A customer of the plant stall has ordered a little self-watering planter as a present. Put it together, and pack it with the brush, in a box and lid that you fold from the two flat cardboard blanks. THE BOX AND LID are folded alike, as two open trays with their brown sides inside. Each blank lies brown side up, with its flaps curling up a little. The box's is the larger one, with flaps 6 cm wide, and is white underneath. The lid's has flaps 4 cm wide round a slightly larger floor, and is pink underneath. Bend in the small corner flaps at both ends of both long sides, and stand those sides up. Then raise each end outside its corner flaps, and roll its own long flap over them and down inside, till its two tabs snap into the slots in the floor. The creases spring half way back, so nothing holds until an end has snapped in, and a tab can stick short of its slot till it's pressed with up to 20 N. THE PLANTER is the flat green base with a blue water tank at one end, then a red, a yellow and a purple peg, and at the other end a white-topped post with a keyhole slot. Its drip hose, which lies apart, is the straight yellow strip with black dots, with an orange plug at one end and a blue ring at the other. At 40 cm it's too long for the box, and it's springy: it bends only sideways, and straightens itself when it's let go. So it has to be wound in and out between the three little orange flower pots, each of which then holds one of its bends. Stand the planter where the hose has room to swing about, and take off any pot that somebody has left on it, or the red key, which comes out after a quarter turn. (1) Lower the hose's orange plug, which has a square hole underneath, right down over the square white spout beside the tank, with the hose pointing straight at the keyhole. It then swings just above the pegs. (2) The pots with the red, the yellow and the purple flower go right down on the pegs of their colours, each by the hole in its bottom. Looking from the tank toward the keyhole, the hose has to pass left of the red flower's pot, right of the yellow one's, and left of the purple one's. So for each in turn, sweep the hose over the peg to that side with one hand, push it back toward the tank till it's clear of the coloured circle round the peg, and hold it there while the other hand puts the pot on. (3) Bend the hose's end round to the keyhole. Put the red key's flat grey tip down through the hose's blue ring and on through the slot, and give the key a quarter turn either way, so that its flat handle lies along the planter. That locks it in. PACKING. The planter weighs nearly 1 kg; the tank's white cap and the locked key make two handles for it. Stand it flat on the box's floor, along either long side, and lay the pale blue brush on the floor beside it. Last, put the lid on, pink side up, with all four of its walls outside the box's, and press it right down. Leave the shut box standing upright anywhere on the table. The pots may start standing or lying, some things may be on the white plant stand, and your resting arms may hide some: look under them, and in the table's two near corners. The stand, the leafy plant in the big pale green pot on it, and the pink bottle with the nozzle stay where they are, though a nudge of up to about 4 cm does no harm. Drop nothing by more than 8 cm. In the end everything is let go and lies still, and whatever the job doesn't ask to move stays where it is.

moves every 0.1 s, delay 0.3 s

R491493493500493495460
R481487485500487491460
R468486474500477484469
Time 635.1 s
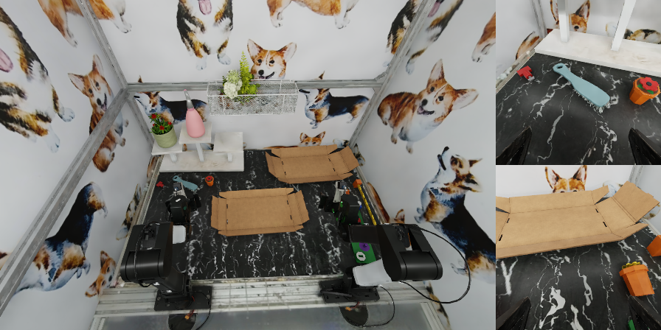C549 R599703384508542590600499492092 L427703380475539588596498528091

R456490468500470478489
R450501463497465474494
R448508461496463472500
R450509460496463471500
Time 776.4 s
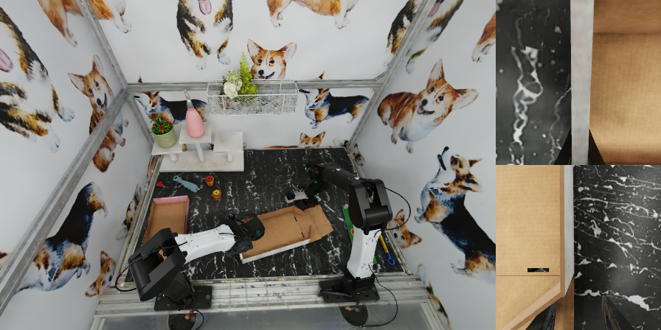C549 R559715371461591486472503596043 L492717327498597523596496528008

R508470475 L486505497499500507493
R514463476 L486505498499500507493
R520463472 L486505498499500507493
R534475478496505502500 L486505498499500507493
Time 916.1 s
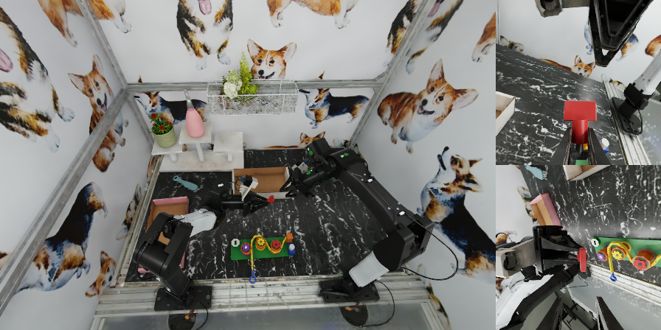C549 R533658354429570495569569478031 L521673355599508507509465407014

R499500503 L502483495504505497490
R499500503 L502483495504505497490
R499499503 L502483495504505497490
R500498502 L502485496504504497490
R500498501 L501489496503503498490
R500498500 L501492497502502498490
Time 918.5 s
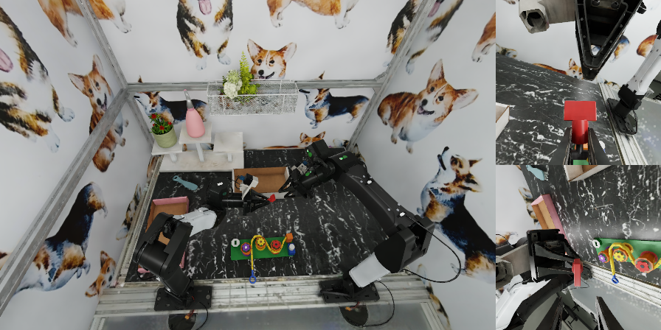C549 R532660354428569495568570478031 L521669354600505502504467406014

R489509505503502499500 L500498499
R491507506503502499500 L500498499
R493505506503502499500 L500498499
R493505505502501499500 L500498499
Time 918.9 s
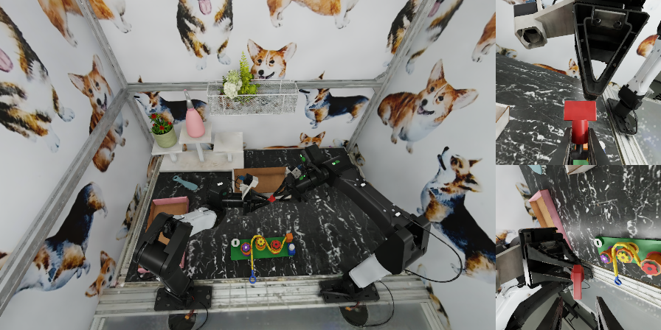C549 R527663352427568493568570478031 L521669354600505502504467406014

R495504504 L500498499
R496504504
R498504504
R498504504
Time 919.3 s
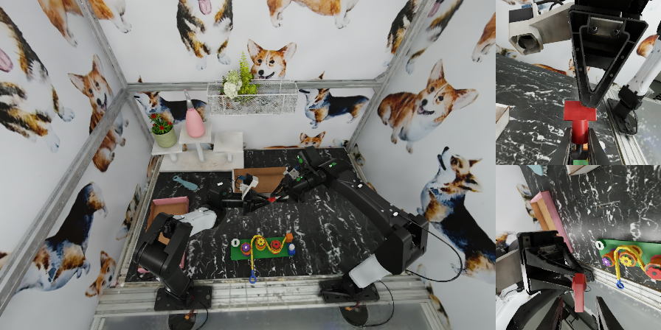C549 R525664353427568494567571478031 L521669354600505502504467405014

R498505503
R498505503
R498505503
R499505503
R499505503
R499504503
R499504503
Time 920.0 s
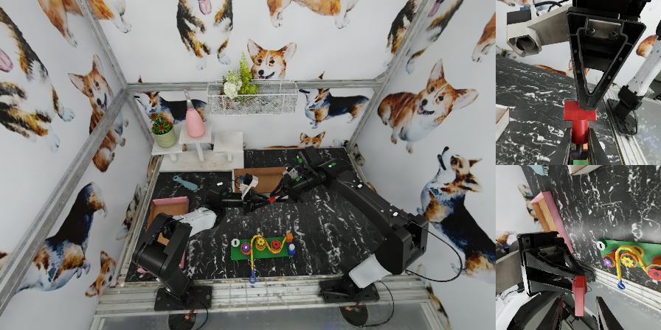C549 R525664353427568495567571478031 L521668354600505502503468405014

R499504503
R499504503
R499504503
R499504503
R499504502
R499503502
R499503502
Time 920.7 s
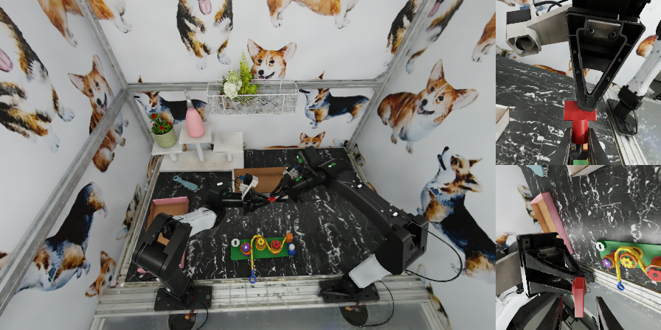C549 R525665353427568495568570478031 L521668354600505502503468405014

R499503502
R499502502
R499502502
R499502501
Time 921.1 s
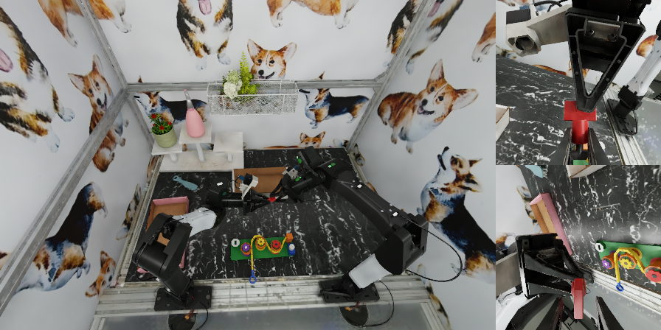C549 R525665353428569496568570479031 L521668354600505502503468405014

R499502501
R499503501
R499502502
R499503501500500500469
R499502501500500500469
R499503501500500500488
R499502501500500500494
R499502501500500500494
R499502501500500500494
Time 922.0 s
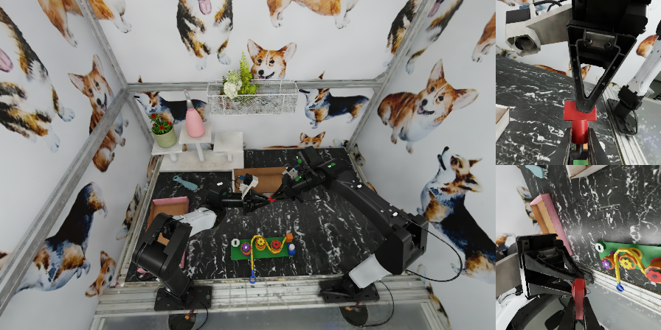C549 R525665353428569496568570478007 L521669354600505502503468405014

R499502501
R499502501
R499502501
R499502501
R499502501
R499502501
R499502501
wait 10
L500499501500500500520
L500499501500500500520
L500499500500500500517
R503498498
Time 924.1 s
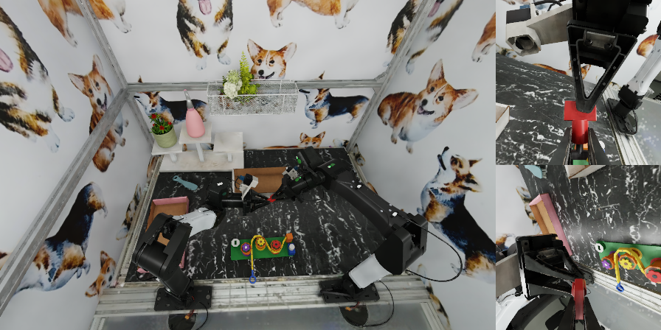C549 R525665354428569496568570478007 L521669354600505502504467406015

R503498496
R503497496
R503498496 L495501500
R503498496 L490501500
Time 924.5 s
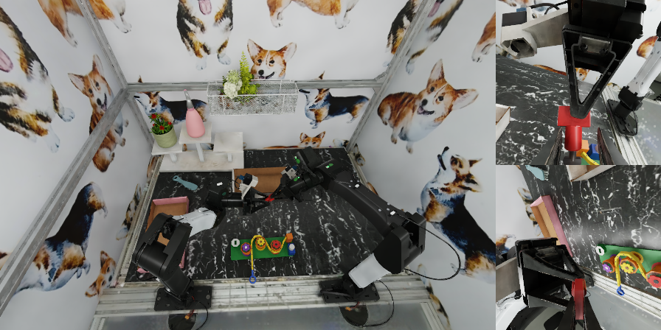C549 R524666355427569497568571479007 L521668354600504503504467406033

R503497496 L478500499
R503498496 L467501499
R500504482504499495494 L458509497493495508500
R496511467509497490494 L455517494485490515500
R493516450516496485494 L454524492477485522500
R493511446522496483494 L452532492472481526500
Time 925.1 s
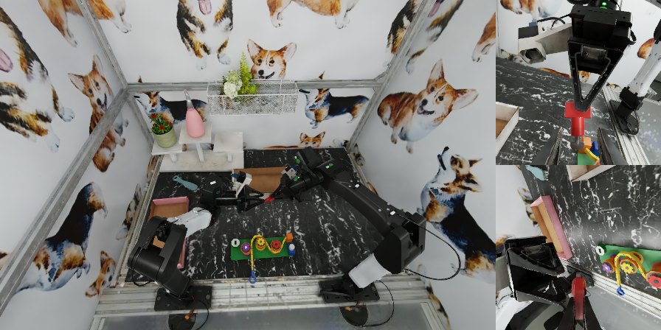C549 R524667355428569497568570480007 L514666356600504506507470405033

R494510449526498483494 L451539495467478529500
R495513454527500482494 L448543493465476530500
R497518458527503481494 L446543490464476530500
R498519462528504481494 L445541487464476530500
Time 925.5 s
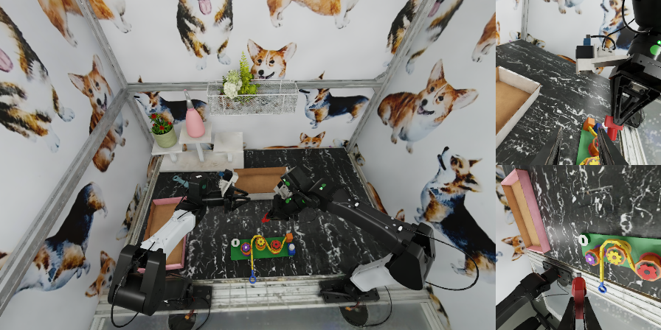C549 R519675335440580499580560498007 L500665356596520521528462412033

R498517464529505481494 L445537485465476530500
R498516465529505482494 L445534484466476530500
R498520465529506481494 L444534483466476529500
R499518466530506481494 L443534483466475529500
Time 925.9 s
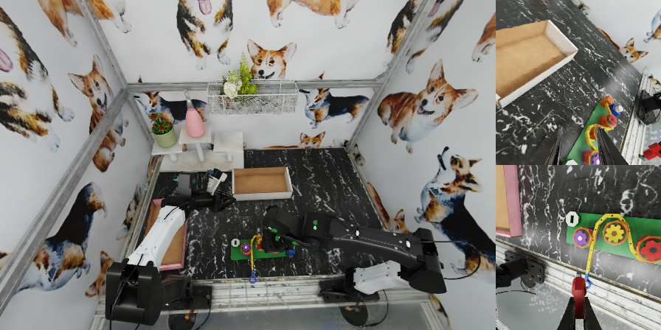C549 R514682314454588514588542522007 L485672357579551535560452436033

R499514471529506483494 L442534482465474528500
R500514476528505485494 L442532481465474528500
R505515493521506491494 L441529481465473528500
R509516506514507495494 L441527480466473528500
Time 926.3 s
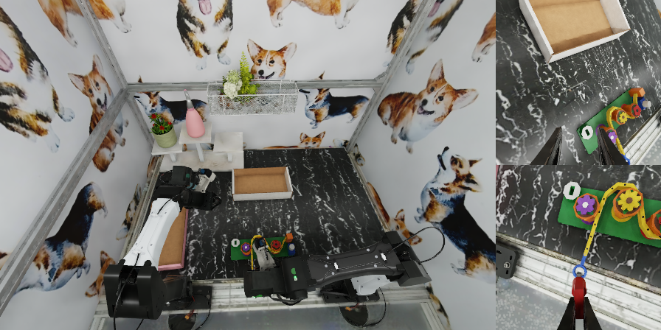C549 R510693294471589535592516537007 L469677357552577536584459466033

R510504515509507499494 L441525479466473528500
R508498515507506500494 L440523477466472528500
R507495513506504500494 L456517477473480521500
R507495513505504499494 L473511477481488513500
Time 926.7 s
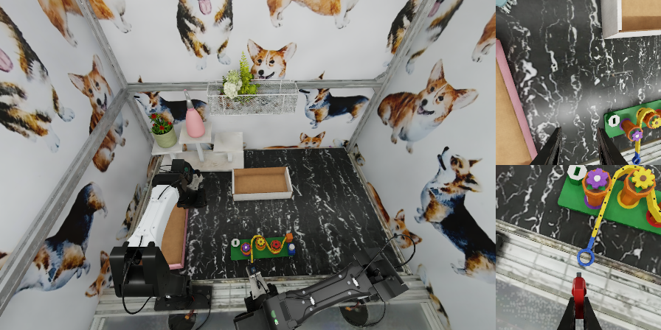C549 R509702286478585549592502538007 L453684356523595523597477499033

R508495513505504498494 L487505477486494507500
R508494512505504498494 L493503480489497504500
R508494512505503498494 L495503483490498502500
R508494512505503498494 L496503484491498501500
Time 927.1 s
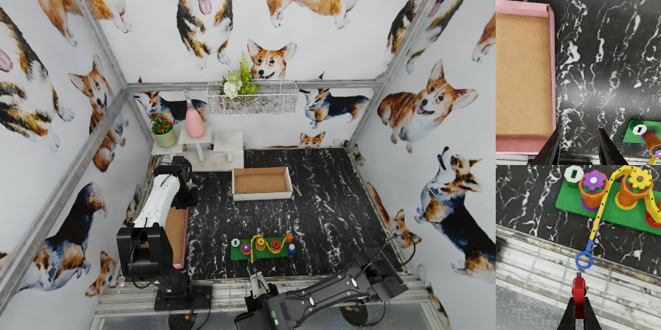C549 R509702286478584550593503537007 L442688356503600509598496519033

R508494512505503497494 L497503484491498501500
R508494512505503497494 L497503485491499501500
R508494512505503497494 L497503485491499501500
R508494512505503497494 L497503485491499501500
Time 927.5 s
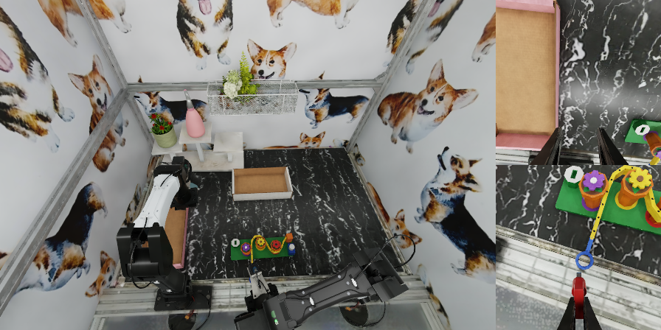C549 R509702286478584550593503536007 L441688355501600507598498521033

R508494512505503497494 L497503485491499501500
R508495510504503498494 L497503485491499501500
R506495507503502498494 L497503485491499501500
R503496504 L497503485491499501500
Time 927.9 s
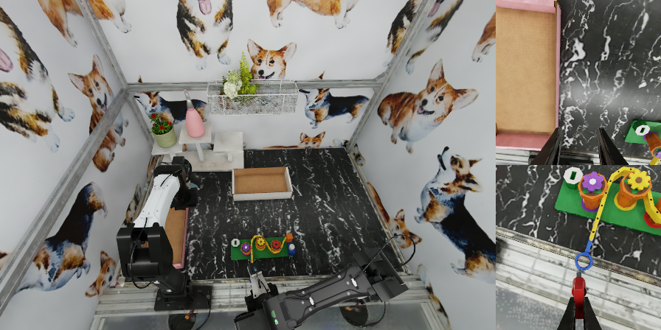C549 R509702287478583551593503536007 L441688355501600507598498521033

R502497502 L498503486492499500500
R501497502 L498503489494499500500
R501497501 L499502492496499500500
R501497501 L500501494497500500500
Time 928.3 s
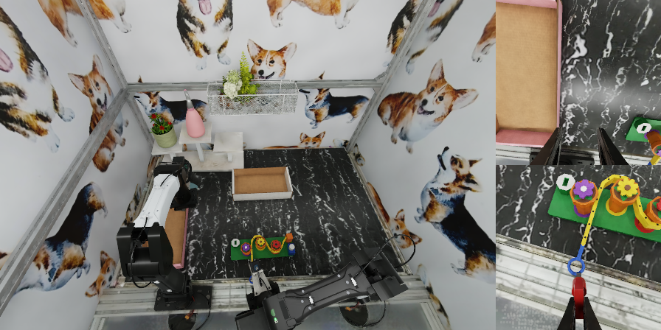C549 R510701289480582553594500535007 L441688353500600505598499521033

R501497501 L500501495
R501497501 L500501495
R500497501 L500501496
R500497501 L500501496
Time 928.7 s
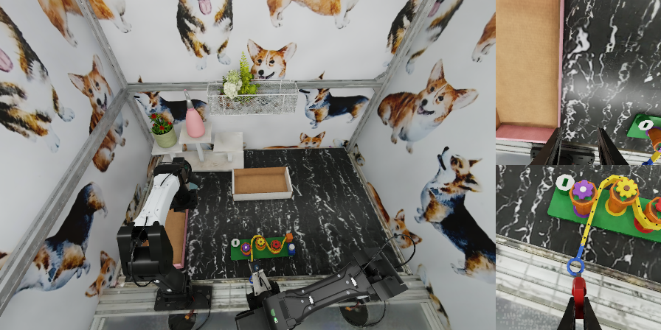C549 R511701289481582554594500534007 L441688352500600502598499522033

R500497501 L500501496
R499497500 L500501496
R499497500 L500501496
R496498503 L500501496
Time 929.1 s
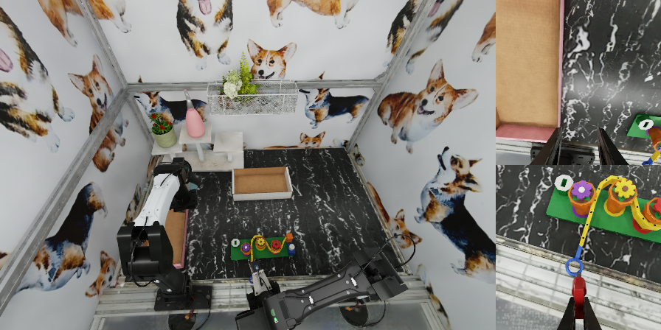C549 R511701289481582554594499534007 L441688352500600502598499522033

R494499506 L500501497
R492499508 L500501498
R490500508500500501494
R490502505
R490504503
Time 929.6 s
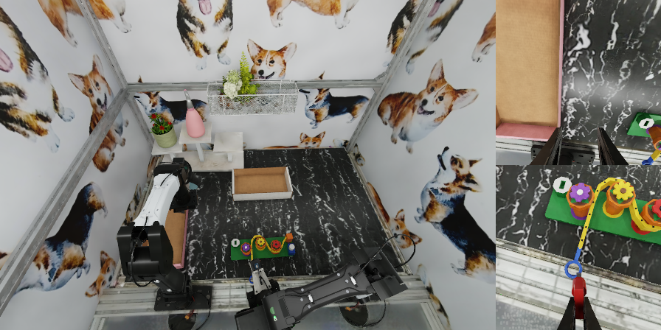C549 R511701291482582554594499533007 L441688351500600501598500522033

R492507500
R494509499
R496509498
R499509497
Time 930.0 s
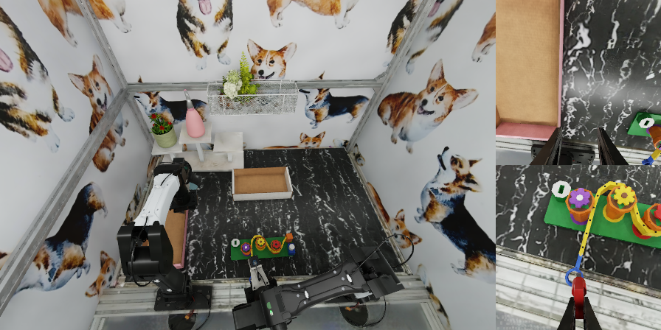C549 R509702293483582555595499532007 L441688351500600500598500522033

R501509495
R502509494
R502511495
R502512495
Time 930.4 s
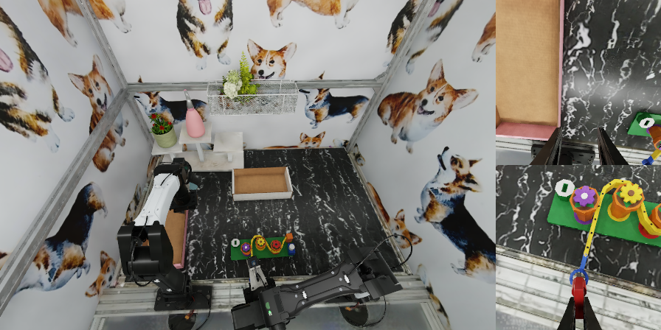C549 R508703293481582554595501532007 L441688351500600500598500522033

R501512496498499499494
R500511498495500498494
R499509499489499497494
R499509500483499495494
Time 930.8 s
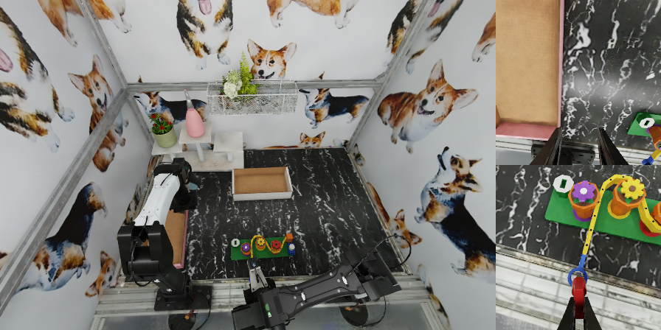C549 R509705292482582554595500532007 L441688351500600500598500522033

R498507500478498493494
R496504497476497494494
R496501493481496495494
R500502490487496496494
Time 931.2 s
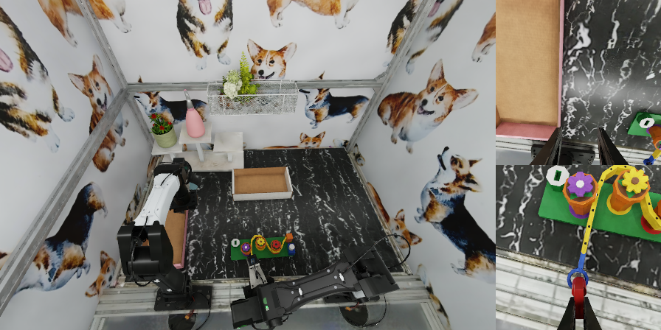C549 R509708294486586548595499530007 L441688351500600500598500522033

R501502489492496497494
R501502490495496498494
R500502492496497499494
R499502492496497499494
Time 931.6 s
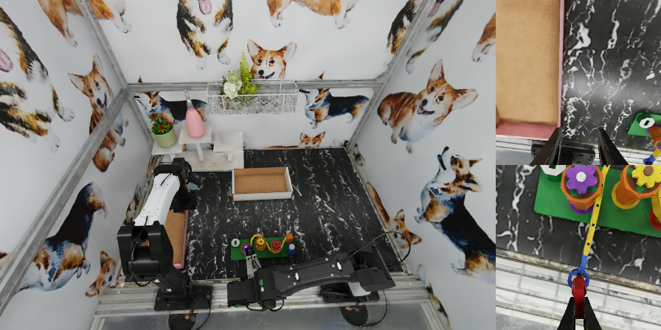C549 R508708295489593536596500529007 L441688351500600500598500522033

R499502492496497499494
R499502492496497499494
R499502492496497499494
R499502492496497499494
R499502492496497499494
R499502492496497500494
R499501494497498500494
R499501495
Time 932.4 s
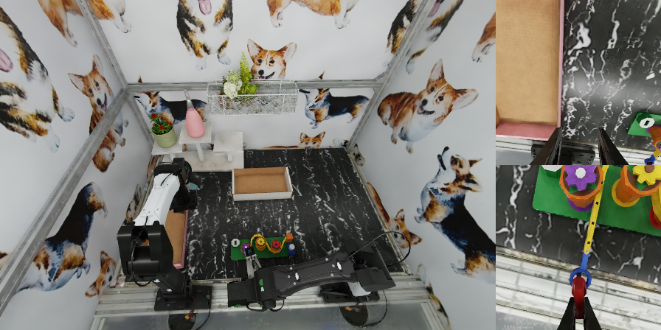C549 R508708295490593535595499530007 L441688351500600500598500522033

R499500496
R499500497
R499500497
R499500497
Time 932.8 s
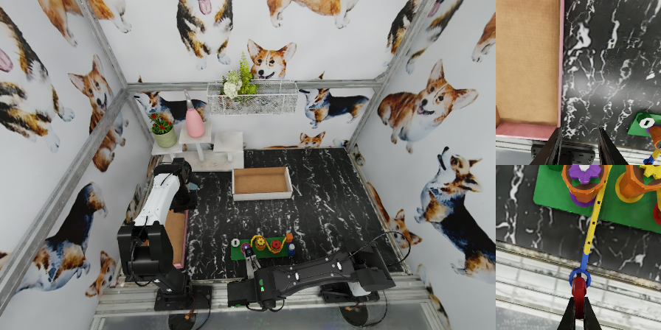C549 R508708294490594533595499532007 L441688351500600500598500522033

R499500497
R499500497
R499500498
R499500498
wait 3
R489501505496506500494
R479501511493512499494
R472502517491517499494
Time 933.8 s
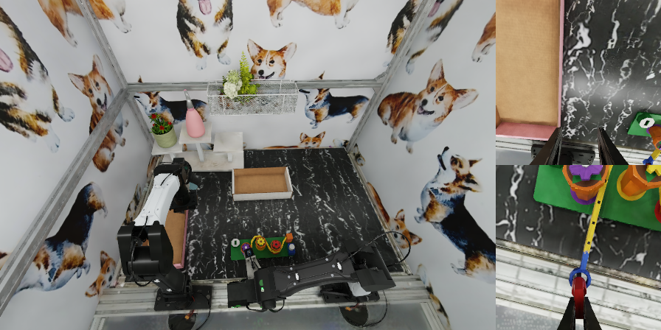C549 R508708293490594532595499532007 L441688351500600500598500522033

R474503521490521498494
R479503522492519497494
R482503522493516496494
R484504524496511495494
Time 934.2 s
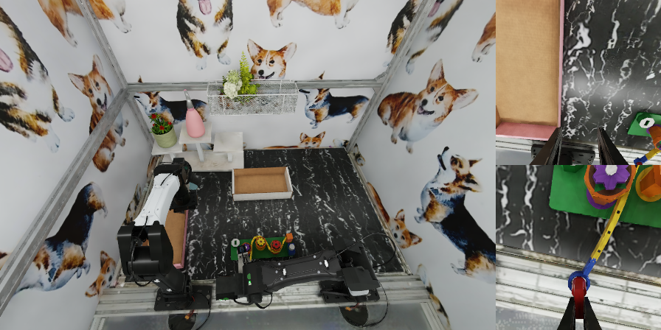C549 R499708295492596526597502524007 L441688351500600500598500522033

R485503526498507495494
R489503529499505495494
R492501531500503496494
R497499533501502496494
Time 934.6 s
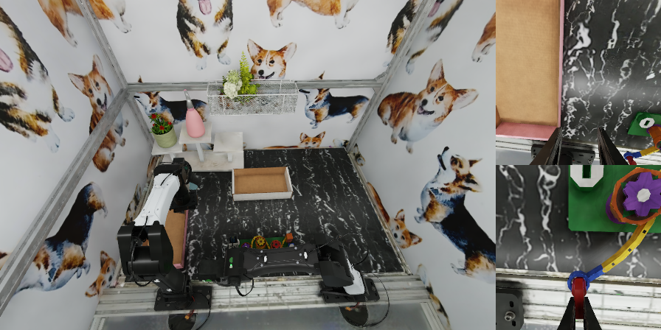C549 R489709301495598519599503511007 L441688351500600500598500522033

R501498535501501496494
R506498533501500496494
R509499532501500496494
R513500528501500496494
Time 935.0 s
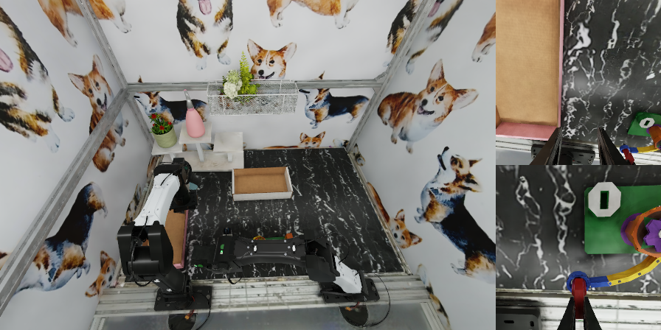C549 R483708309496598518600503507007 L441688351500600500598500522033

R515500525502500496494
R516500523502500496494
R517500522501500496494
R516499518501501496494
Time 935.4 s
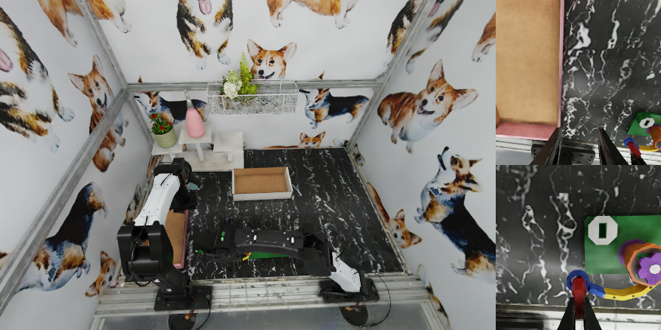C549 R483708317496598518600503507007 L441688351500600500598500522033

R514498514502501497494
R512497509502501497494
R511497506502501498494
R510496506
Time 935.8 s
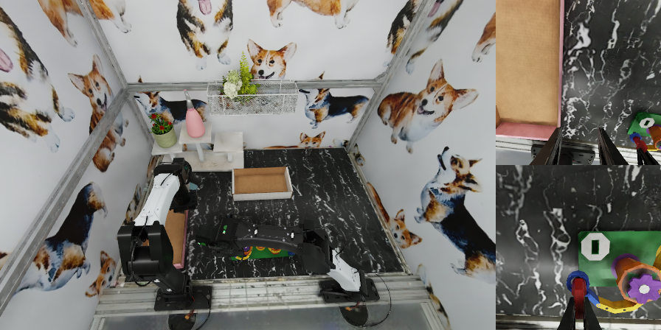C549 R485708321497598518600502508007 L441688351500600500598500522033

R510496506
R510494507
R510494507
R510494507
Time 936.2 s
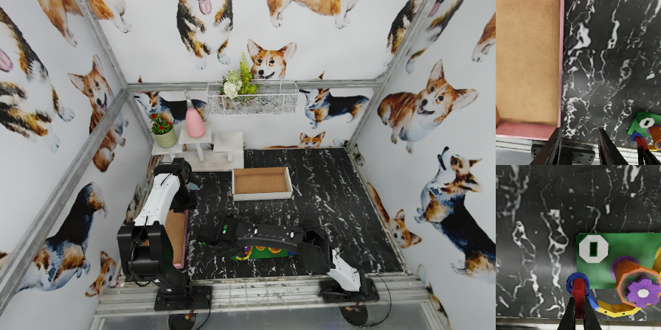C549 R485709321497598518600501508007 L441688351500600500598500522033

R510494507
R510494507
R510494507
R510494506
R510493506
R510493506
R510493507
R510493507
R510493507
R510493507
R510493507
R509493506
R508493506
R506495505
R505496504
R504496504
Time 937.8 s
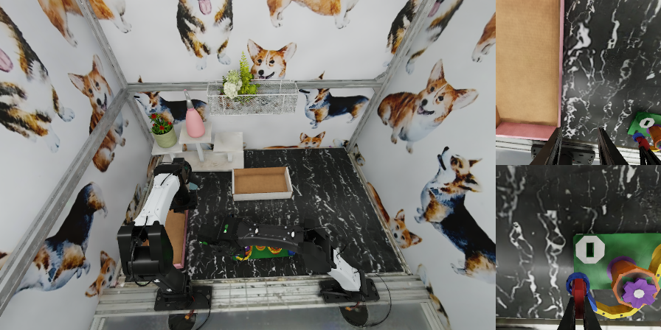C549 R486709322498598518600501507007 L441688351500600500598500522033

R504496504
R502494502
R501491501501500498494
R500490500
R498490499
R501497503
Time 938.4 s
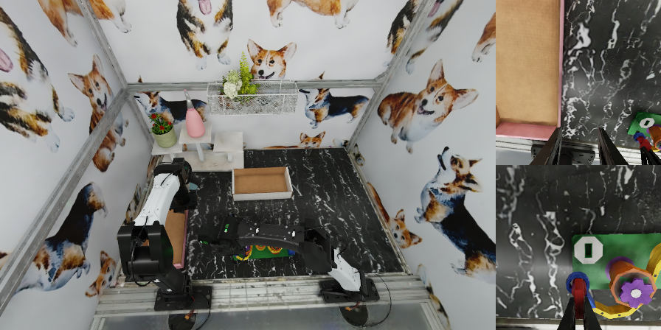C549 R487708322498598518600501507007 L441688351500600500598500522033

R502499507
R502500511
R503500513
R503500515
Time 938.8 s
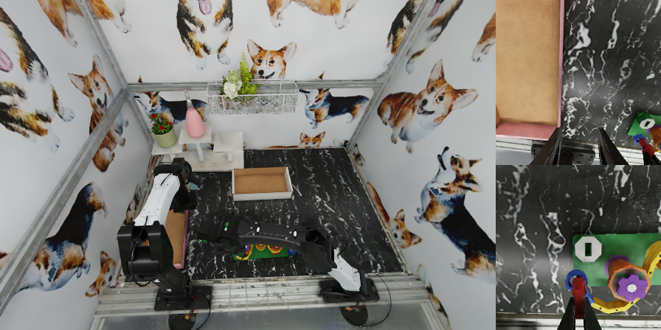C549 R487706322498598518600501507007 L441688351500600500598500522033

R503500515
R502500514
R502501513
R502502513
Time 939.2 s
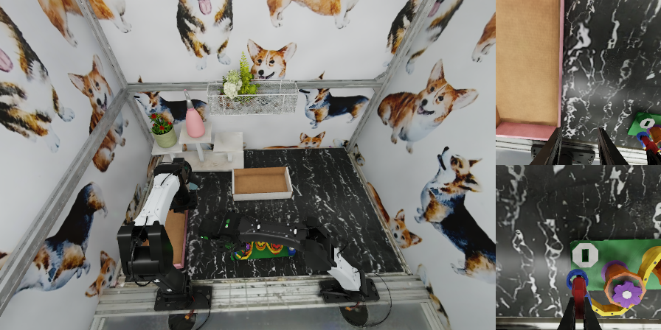C549 R487706325498598518600500507007 L441688351500600500598500522033

R502502513
R501502510
R499502506
R498502504
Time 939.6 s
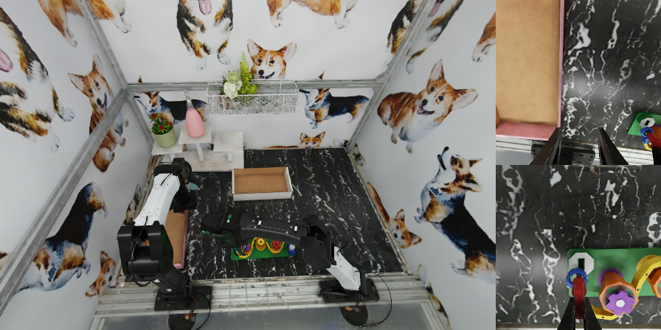C549 R488706328499598518600500507007 L441688351500600500598500522033

R498502502
R498502502
R498502502
R498502502
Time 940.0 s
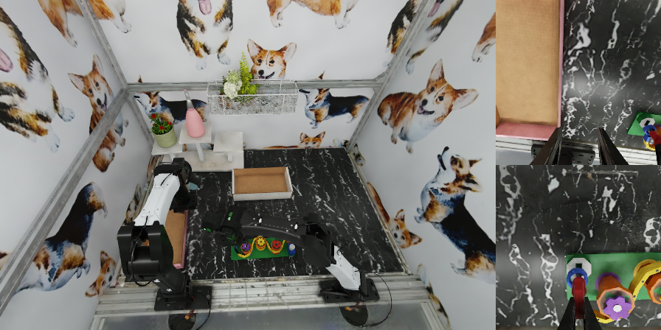C549 R489706330499598518600500507007 L441688351500600500598500522033

R498502503
R498502502
R498502502
R499503502
R499503502
R499503502
R499503502
R499503502
R499503502
R499503502
R499503502
R499503502
R499503502
R499504502
R500504501
R501504501
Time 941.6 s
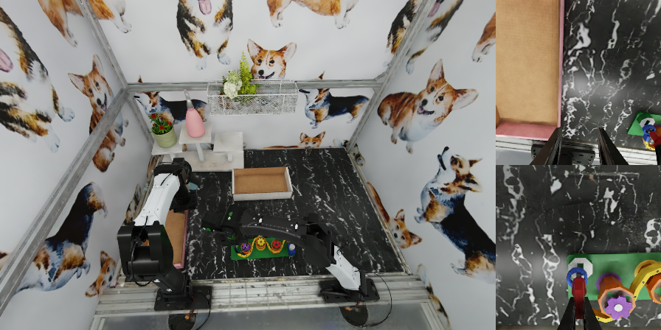C549 R488705330498598518600500507007 L441688351500600500598500522033

R501504500
R502504500
R502506500
R503507501
